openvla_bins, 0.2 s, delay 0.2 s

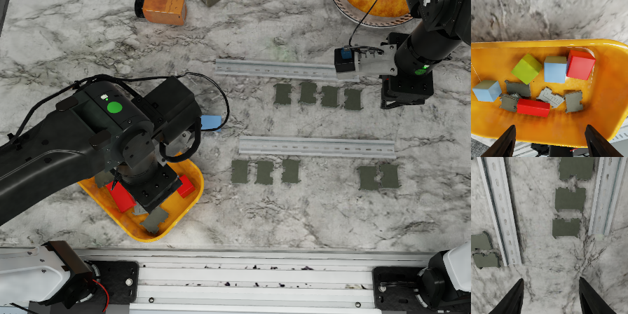R 260 -116 667, -6 29 96, 9 -95 29, 54. L -149 39 640, -10 29 95, 71 69 -14, 70. Camera 712, -5 -30 -95

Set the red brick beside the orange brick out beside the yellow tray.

128 128 128 128 128 128 150 119 129 128 125 128 135 195
